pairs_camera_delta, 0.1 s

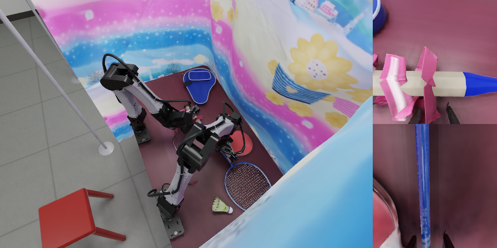R 162 125 1023, -3 54 84, -84 45 -31, 23. L 31 -3 1088, 58 4 81, 55 72 -43, 23. Camera 956, 0 -53 -85

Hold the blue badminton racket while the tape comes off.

R: position x=+3 y=-2 z=-1 rotation rx=+0.1 ry=+0.3 rz=-0.2 grip=-1 | L: position x=+1 y=+1 z=+2 rotation rx=-0.2 ry=-0.1 rz=+0.6 grip=-1
